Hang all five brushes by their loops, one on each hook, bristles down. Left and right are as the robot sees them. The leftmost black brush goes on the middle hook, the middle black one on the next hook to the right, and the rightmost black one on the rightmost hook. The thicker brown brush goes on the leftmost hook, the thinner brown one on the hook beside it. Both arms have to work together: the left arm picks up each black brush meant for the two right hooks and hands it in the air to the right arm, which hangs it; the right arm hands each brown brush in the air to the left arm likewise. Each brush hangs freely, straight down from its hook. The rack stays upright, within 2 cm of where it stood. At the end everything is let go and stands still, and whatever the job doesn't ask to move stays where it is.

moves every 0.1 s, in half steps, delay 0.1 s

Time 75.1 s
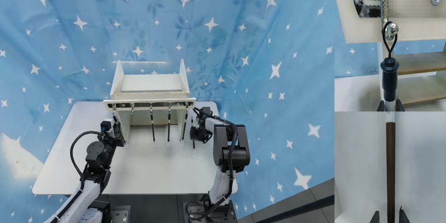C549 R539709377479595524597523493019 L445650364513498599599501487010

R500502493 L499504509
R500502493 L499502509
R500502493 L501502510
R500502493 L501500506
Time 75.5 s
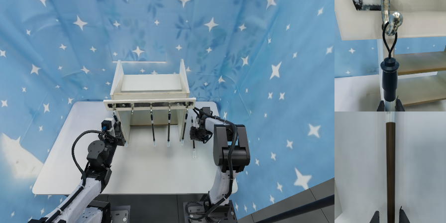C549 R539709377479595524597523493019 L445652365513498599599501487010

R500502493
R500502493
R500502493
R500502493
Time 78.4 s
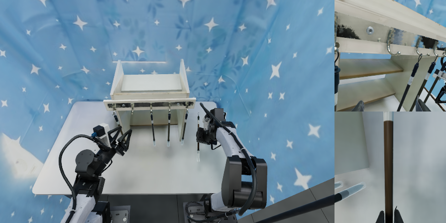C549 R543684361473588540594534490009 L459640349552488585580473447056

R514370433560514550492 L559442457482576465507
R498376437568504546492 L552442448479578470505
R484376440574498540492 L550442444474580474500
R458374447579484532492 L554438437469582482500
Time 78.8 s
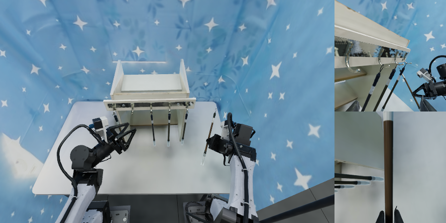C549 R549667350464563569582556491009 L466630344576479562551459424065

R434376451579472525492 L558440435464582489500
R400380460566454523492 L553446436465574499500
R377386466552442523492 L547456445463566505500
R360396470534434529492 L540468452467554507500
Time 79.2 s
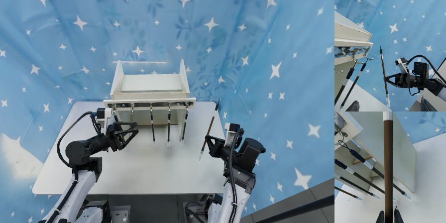C549 R540648345450525583577557529009 L473621336593480531517448416065

R356414470517432532492 L534474462471542508500
R360434463505432534492 L523482475477528507500
R369452459493432533492 L516484482487520506500
R380478450483432530492 L512484489493512503500
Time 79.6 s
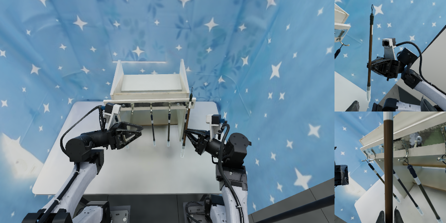C549 R515632341419502558550553568009 L478618331598487513502438422065

R386490441481432526492 L508486495497506501500
R404502434481436519492 L506486499
R420510435480442513492 L506484499
R444514443481454507492 L504484500
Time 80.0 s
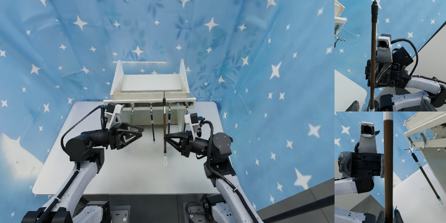C549 R496631331403491522513558580009 L478618330599489510501436423065

R459512450483462504492 L504484500
R475508465487474501492 L503486499
R484498473492482502492 L502490501
R492496483494490501492 L501494503
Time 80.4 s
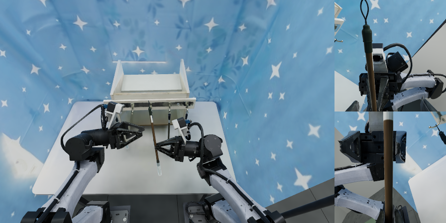C549 R489635325401490503496564577009 L479617330599489509500436423065

R496492491 L501496503
R499490494 L501498503
R500490496
R500490496
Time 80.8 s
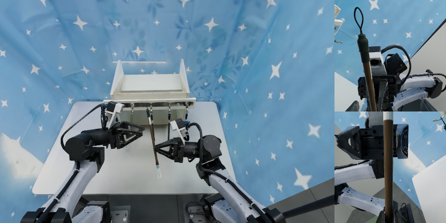C549 R488635323400491501494566575009 L479616330599488509500437423065

R499490497
R499490497
R499490497
R501490498
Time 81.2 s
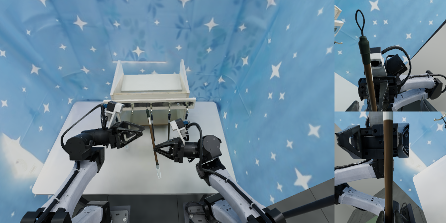C549 R488635323400490500494567574009 L479616330599488510500436423065

R501490498
R501490498
R501492498
R500492500
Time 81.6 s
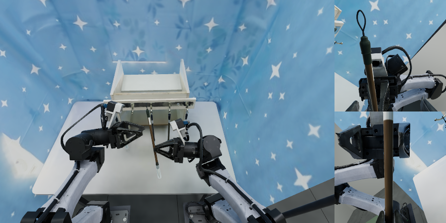C549 R488635323400490500494566574009 L479616330599488510500437422065

R500494500
R499494502
R500494500
R499494502
R499494502
R499496502
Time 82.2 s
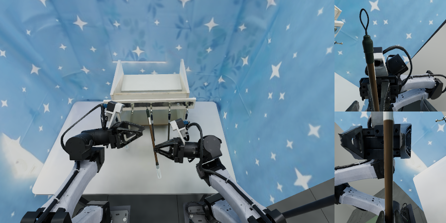C549 R488634323400490500493566575009 L479616330599488510500437422065

hold
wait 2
L511502512
L521506523499502502500
L528500527509500501500
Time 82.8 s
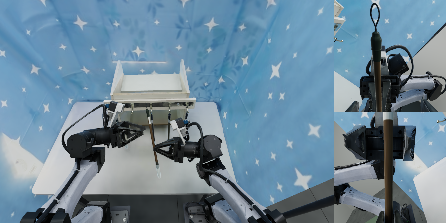C549 R488634323401490500493566575009 L480618331599489509499432426065

L531496529518498502500
L527494524518498502500
L523490520519496500500
L517488514517496499500
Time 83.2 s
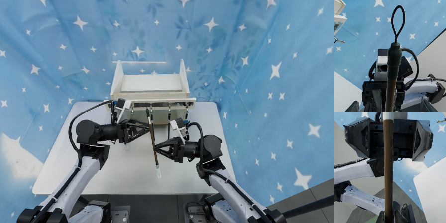C549 R488634323401490500493566575008 L485618335599490508499432427065

L514490511512498500500
L508494510509498501500
L505496508507498500500
L501498506
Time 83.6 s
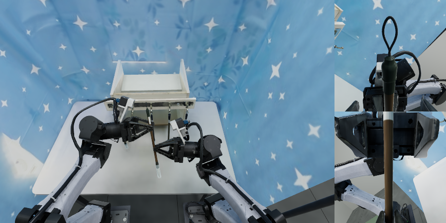C549 R488634323401490500493566575008 L487617335599490508500435424065

L501498506
L500498504
L500498504
L501498503
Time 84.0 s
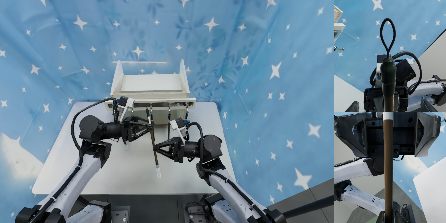C549 R488634323401490500493566575008 L487617336599490509500436423065

hold
hold
hold
hold
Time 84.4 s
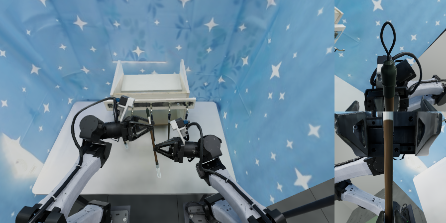C549 R488634323401490500493566575009 L487617336599490509500437423065

hold
L500500500500500500460
L500500500500500500460
L500500500500500500479
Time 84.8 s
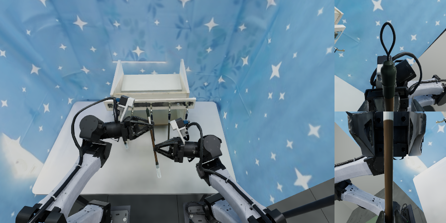C549 R488634323401490500493566575009 L487617336599490509500437423035

hold
hold
hold
hold
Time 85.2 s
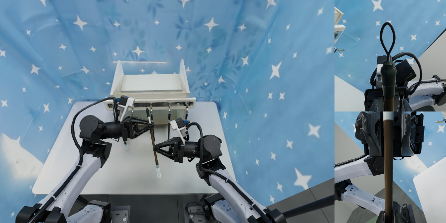C549 R488634323401490500493566575009 L487617336599490509500437423024

hold
L500500500500500500487
L500500500500500500487
L500500500500500500494
hold
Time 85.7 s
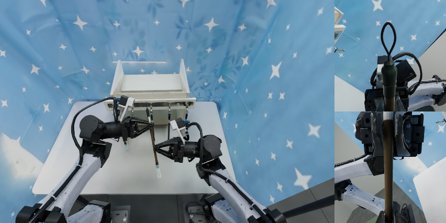C549 R488634323401490500493566575009 L487617336599490509500437423011

hold
hold
L500500500500500500489
L500500500500500500489
L500500500500500500492
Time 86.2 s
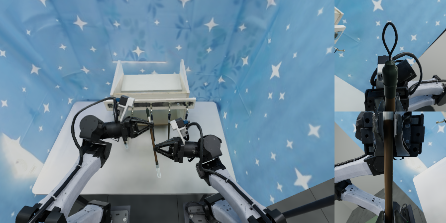C549 R488634323401490500493565575009 L488617336599490509500437423009

L500500500500500500492
L500500500500500500492
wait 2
R501500498500500500520
R501500498500500500520
R501500498500500500514
hold
